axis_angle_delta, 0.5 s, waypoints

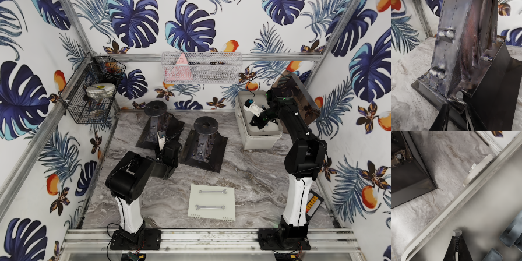R 511 -238 158, 35 33 -88, 74 -67 4, 4. L 433 244 84, 85 42 -32, 42 -90 -9, 19. Camera -131 64 893, 63 0 -78, 0 -100 1

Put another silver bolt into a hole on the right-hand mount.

right position: -8.4 7.3 8.1; rotation: 0.02 -0.49 -0.87 11.3; gripper: 0.0
left position: -9.0 3.3 0.5; rotation: -0.33 0.89 -0.30 37.5; gripper: 2.4
